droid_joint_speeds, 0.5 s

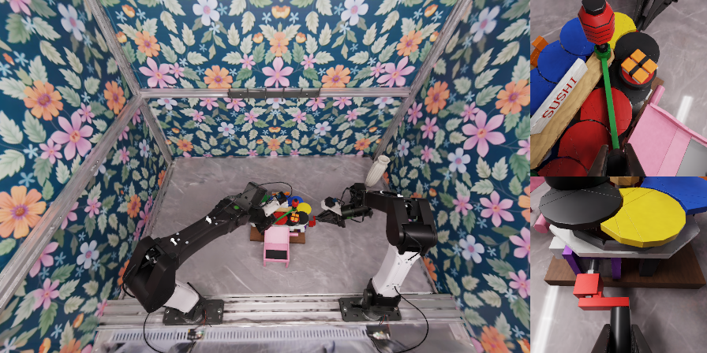R joints -4 109 62 -40 -58 -87, 330 -183 57, 5 84 -54, 100 -8 -2, 15. L joints -39 84 62 -30 15 19, 276 27 156, 29 -57 -77, -90 -44 0, 14. Camera -119 62 883, 64 -1 -77, -1 -100 0

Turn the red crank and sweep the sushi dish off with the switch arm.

[0.00, -0.02, -0.26, 0.24, 0.01, -0.02, 0.91, 0.00, 0.00, 0.00, 0.00, 0.00, 0.00, 0.92]
